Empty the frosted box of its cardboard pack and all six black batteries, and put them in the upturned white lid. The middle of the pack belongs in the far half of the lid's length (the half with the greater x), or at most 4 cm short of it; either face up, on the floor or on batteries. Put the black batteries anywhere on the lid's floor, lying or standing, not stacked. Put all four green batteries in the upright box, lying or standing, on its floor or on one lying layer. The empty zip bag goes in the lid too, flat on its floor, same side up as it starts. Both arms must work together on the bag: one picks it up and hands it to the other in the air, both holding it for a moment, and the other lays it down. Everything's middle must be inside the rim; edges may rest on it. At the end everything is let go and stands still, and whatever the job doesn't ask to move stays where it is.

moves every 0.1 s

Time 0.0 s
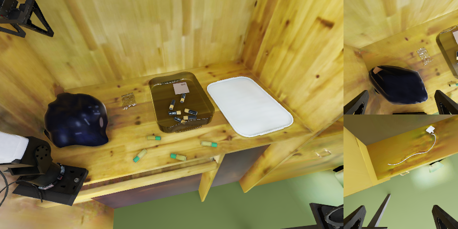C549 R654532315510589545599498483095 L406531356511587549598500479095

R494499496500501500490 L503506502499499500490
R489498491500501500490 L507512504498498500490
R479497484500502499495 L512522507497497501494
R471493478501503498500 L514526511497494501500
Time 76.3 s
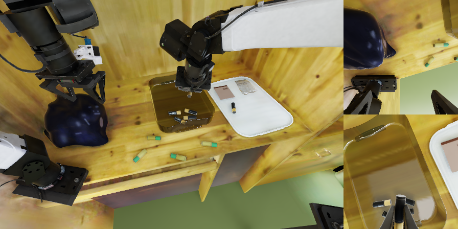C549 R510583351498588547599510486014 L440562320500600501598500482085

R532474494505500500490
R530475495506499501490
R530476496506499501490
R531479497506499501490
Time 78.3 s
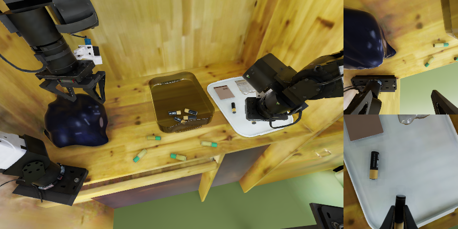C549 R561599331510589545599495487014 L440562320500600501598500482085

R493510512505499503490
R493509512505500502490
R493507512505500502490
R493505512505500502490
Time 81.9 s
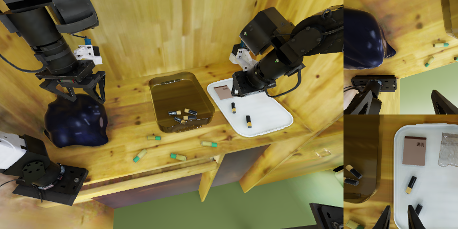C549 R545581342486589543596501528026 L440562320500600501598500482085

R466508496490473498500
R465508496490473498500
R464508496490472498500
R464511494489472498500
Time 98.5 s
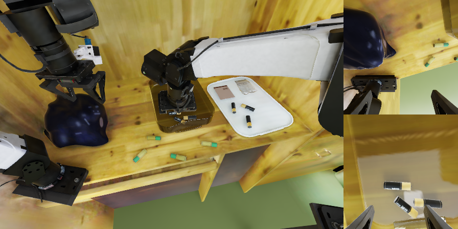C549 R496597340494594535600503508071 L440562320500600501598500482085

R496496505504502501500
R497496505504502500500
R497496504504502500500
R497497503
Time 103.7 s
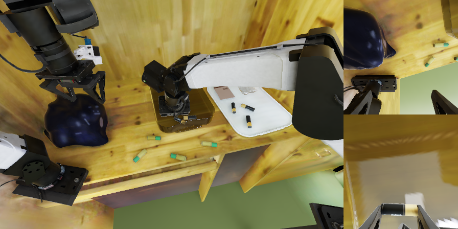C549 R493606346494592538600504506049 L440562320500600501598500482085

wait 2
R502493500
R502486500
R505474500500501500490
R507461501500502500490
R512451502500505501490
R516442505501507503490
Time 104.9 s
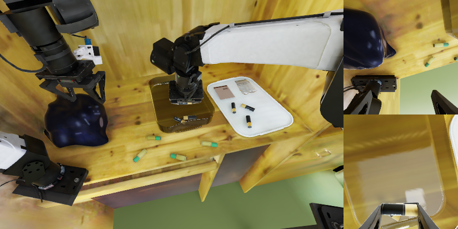C549 R506592346502594535600499495049 L440562320500600501598500482085

R541468505501514504490
R541474504500515504490
R541476505501515505490
R539475506502515506490
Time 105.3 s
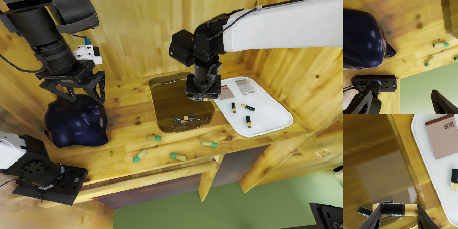C549 R519590346508595531599497484049 L440562320500600501598500482085

R539476507502516506490
R537477509503516507490
R536480509504516507490
R537483508503516506490
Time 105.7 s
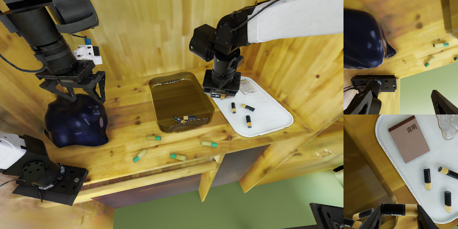C549 R534588347513595528595496469049 L440562320500600501598500482085

R536485509503515507490
R536486510504515507490
R536489509504515507490
R534491510504514507490
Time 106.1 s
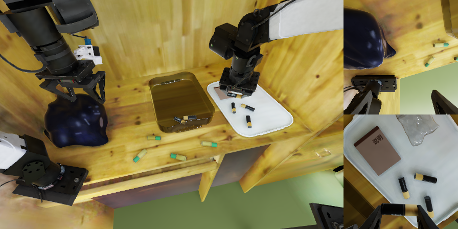C549 R549590348517595524589495455049 L440562320500600501598500482085

R531495512504513507490
R530498513504512507490
R527504514504511507490
R523507514505510507490
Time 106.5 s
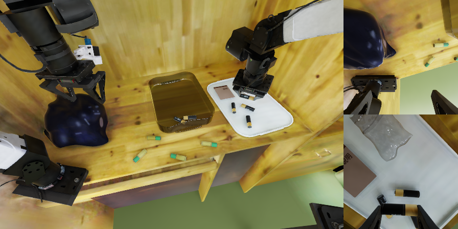C549 R563595350520596520582495443049 L440562320500600501598500482085

R511501513505507507490
R505502514506506507490
R502503515506505507490
R503507512504505506490
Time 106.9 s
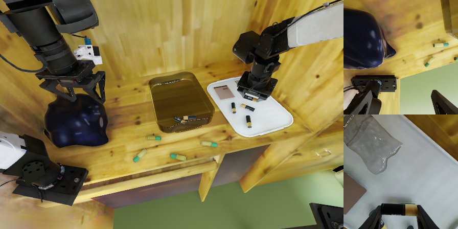C549 R568599352520596521579497439049 L440562320500600501598500482085

R502509511503504506490
R500509511503503505490
R498511509502502504490
R497510508501501504490
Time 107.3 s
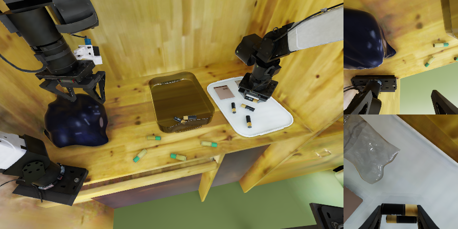C549 R569602354519596522577499437049 L440562320500600501598500482085

R497508508501501504490
R498507507501501504490
R498508507501501504490
R498508506501500503490
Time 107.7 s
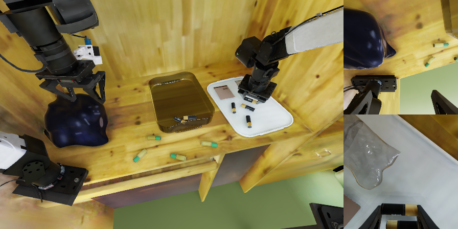C549 R570604355519596522577500436049 L440562320500600501598500482085

R497507505501500503490
R497504505501500503490
R496501505501500503490
R496500504501500503490
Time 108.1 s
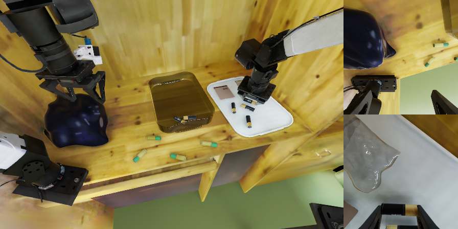C549 R570606355518596523577500436049 L440562320500600501598500482085

R497500504501500503490
R497500504501500503514
R497500503500500503514
R498500502500500502511
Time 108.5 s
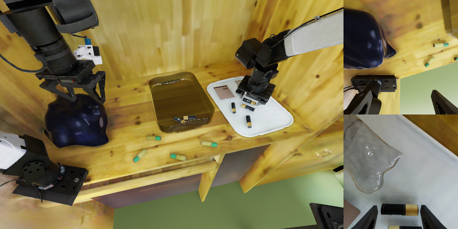C549 R570606356517596523577502436062 L440562320500600501598500482085

R498500501
R498499501
R499499502
R499499502
R499499501
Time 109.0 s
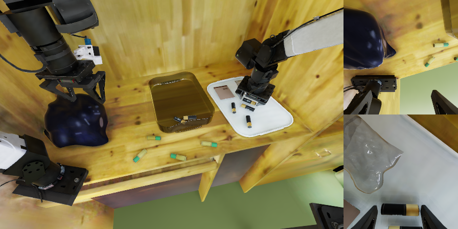C549 R569606356516596522577502436062 L440562320500600501598500482085

R499498502
R499498502
R499498502
R500498501
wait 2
R500492500
R500484500
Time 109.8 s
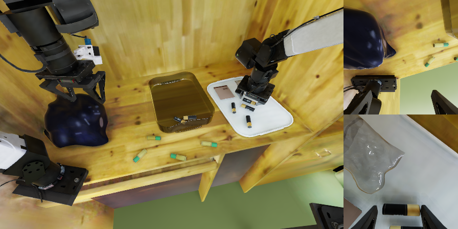C549 R569606356516596523577503436062 L440562320500600501598500482085

R499472500500496500500
R500463498500493500500
R498456495500486500500
R496451494501480500500
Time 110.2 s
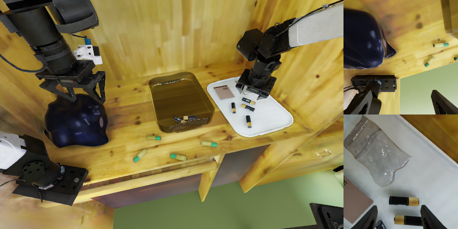C549 R568600358514596524580503440062 L440562320500600501598500482085

R490453493502476501500
R486459492501474501500
R480469491501473501466
R477476490500473501466
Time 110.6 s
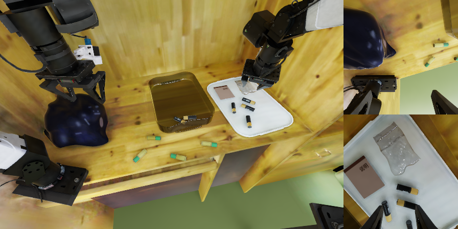C549 R565589357507596528592504462038 L440562320500600501598500482085

R473481489501472501482
R470482489501471502500
R470481490502471502500
R471481492503472503500
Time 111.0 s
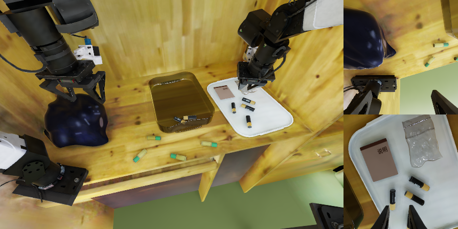C549 R558588355501596526599503485029 L440562320500600501598500482085

R471481493503472503500
R471482494504472504500
R471482494504472504500
R471484494504472504500
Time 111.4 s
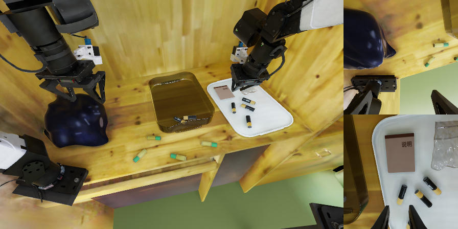C549 R550587353492597525599505514029 L440562320500600501598500482085

R470484495504472504500
R470486495503471505500
R470489494502471504500
R471494491501471503500
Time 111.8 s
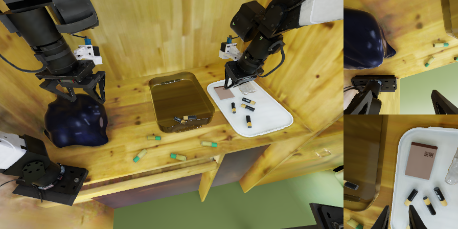C549 R543583353482595525592507539029 L440562320500600501598500482085

R471500489499471502500
R472503487498471502500
R472504487497471502500
R473503486498471502500
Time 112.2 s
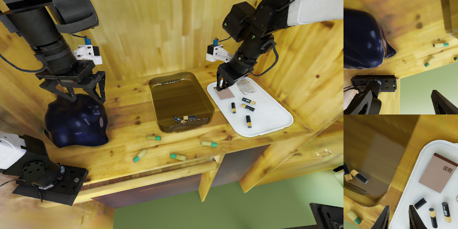C549 R536584352476595520580507559029 L440562320500600501598500482085

R472502485498471502500
R472502484497471502500
R471503484497471502500
R472505483496471502500
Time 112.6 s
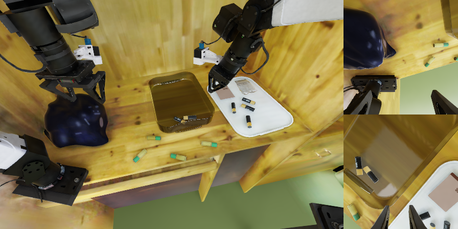C549 R528584351471595514561508578029 L440562320500600501598500482085

R473507481496471501500
R472508480496471501500
R472510479496471501500
R472512478495471501500
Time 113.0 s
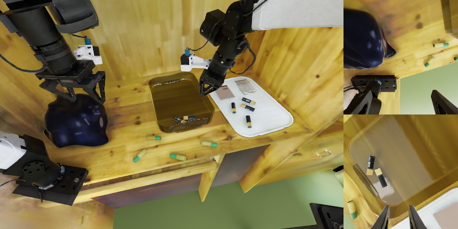C549 R518586349468595504535508593029 L440562320500600501598500482085

R476515479495474501500
R481516479495478501500
R486515480494482500500
R490509483495487501500
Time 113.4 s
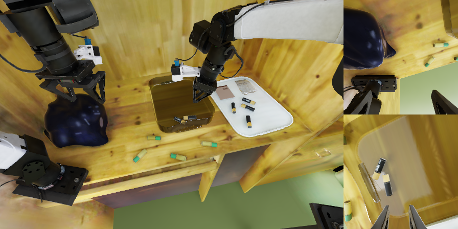C549 R513591347468595497516509598029 L440562320500600501598500482085

R492508486495489501500
R494508485495491501500
R493509487496492502500
R492510486495493501500
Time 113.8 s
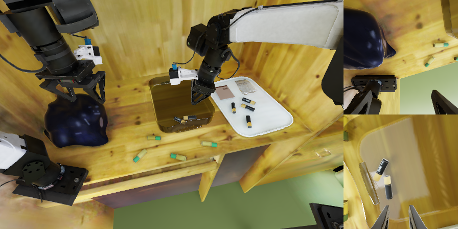C549 R511593346468595495509508599029 L440562320500600501598500482085

R493509486495494501500
R493510486495494501500
R494510487495494501500
R495507488495495501500
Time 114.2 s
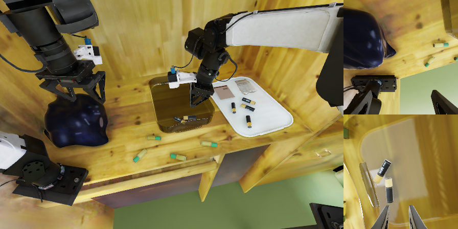C549 R510595345469595493504509600029 L440562320500600501598500482085

R495505488495496501500
R496503488495497501500
R496501488495498502500
R496501489495498502500
